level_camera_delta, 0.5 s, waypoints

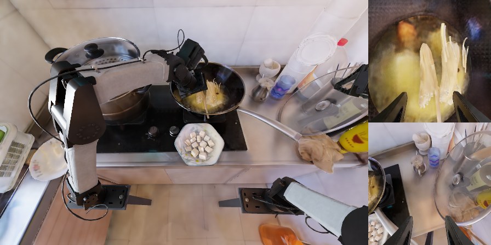R 429 252 261, 14 75 64, 95 8 -30, 49. L 54 427 435, 41 82 41, 90 -44 0, 67. Camera 569, -1 85 53, 100 1 0

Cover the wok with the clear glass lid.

R540506474523516505499 L490411479526521507501
